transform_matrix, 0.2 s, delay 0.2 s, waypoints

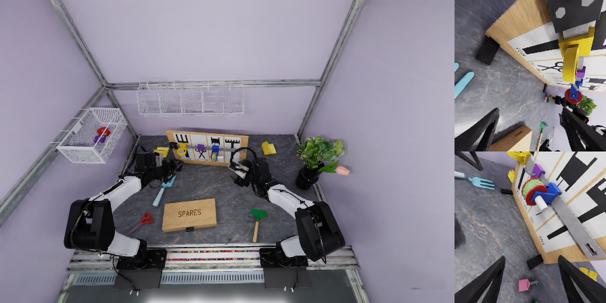R 363 -112 145, 64 60 -48, 77 -48 42, 78. L 385 190 136, 58 -58 -58, 23 -57 79, 92. Camera -120 -66 886, 63 0 -77, -1 -100 -1
right matrix: -0.024 0.766 0.642 0.363 0.638 -0.483 0.600 -0.112 0.769 0.424 -0.477 0.145; gripper: 0.078
left matrix: 0.785 0.225 0.577 0.385 0.587 -0.569 -0.576 0.190 0.199 0.791 -0.579 0.136; gripper: 0.092

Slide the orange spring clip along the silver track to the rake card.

right matrix: 0.282 0.711 0.644 0.357 0.523 -0.676 0.518 -0.128 0.804 0.191 -0.563 0.130
left matrix: 0.914 0.151 0.375 0.379 0.345 -0.777 -0.527 0.238 0.212 0.611 -0.762 0.110
